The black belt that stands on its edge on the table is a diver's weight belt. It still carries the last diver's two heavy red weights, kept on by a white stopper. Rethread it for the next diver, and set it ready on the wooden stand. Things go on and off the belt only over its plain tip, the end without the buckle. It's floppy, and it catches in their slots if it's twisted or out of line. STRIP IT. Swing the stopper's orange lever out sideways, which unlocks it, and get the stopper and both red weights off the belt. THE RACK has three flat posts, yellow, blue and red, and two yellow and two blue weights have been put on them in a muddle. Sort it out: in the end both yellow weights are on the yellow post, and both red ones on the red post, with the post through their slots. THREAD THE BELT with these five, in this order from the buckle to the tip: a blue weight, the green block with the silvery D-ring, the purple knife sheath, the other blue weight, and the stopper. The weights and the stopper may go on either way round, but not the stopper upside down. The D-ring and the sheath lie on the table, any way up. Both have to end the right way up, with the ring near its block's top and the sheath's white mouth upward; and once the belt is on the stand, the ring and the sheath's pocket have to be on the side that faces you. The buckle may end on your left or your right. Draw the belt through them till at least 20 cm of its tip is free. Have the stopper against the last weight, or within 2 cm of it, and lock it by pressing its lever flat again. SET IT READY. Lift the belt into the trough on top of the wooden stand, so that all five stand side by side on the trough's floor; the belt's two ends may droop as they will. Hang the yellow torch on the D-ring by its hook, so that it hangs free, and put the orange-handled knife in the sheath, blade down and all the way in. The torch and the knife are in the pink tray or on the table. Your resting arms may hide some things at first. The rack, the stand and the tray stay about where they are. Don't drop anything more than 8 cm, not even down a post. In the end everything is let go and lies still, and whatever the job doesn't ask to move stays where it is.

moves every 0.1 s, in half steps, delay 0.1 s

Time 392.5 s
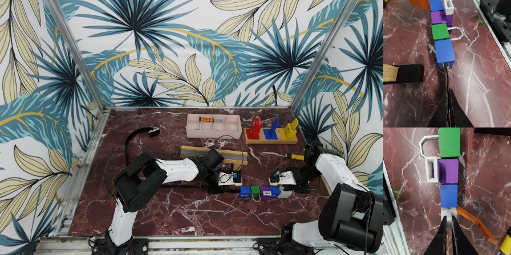C552 R599701329479598499501501600008 L543711329566574488484499401004

L514502496
L512502497
L512502497
L514502498
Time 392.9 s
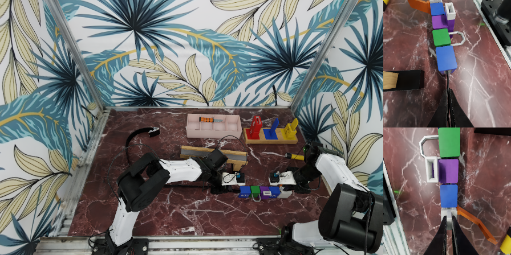C552 R599701329479598499501501600008 L546711329566574488484499401004

L515502495
L511500495
L505502496
hold
